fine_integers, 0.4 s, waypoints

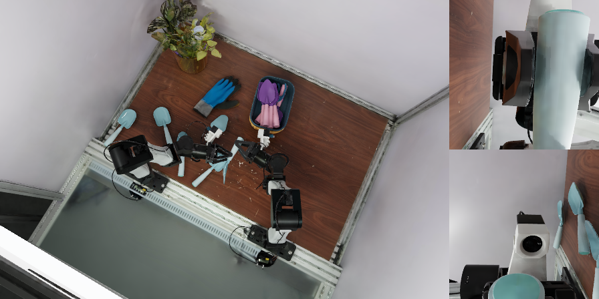R 280 1 172, 10 99 -1, -1 -1 -100, 24. L 221 13 159, 33 -94 -6, 5 -4 100, 53. Camera -36 -100 1482, 20 10 -97, 46 -89 0
28027,68,17189,-15788,886,-708,2429,22095,1332,15877,16043,2998,2301,5279

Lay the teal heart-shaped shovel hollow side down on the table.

28028,68,17170,-15797,898,-696,1812,22960,640,16885,15695,3061,2744,3898
